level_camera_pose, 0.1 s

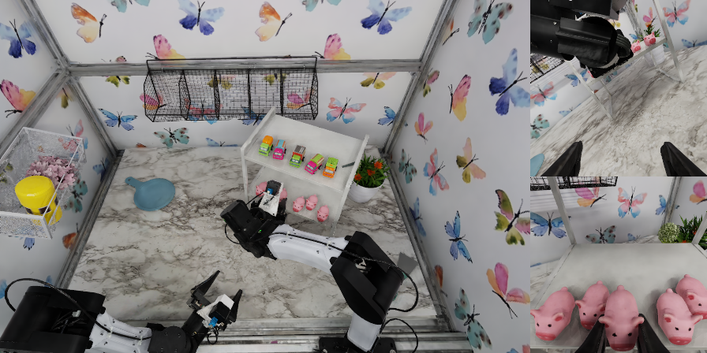R 40 701 485, 42 27 87, 90 -1 -44, 24. L -98 735 251, 53 2 84, 73 49 -47, 70. Camera 893, 0 77 63, 100 0 0
R510675371542527587590499456024 L475684313553502584573549453070

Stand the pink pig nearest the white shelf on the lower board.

R511677373543526586590500455021
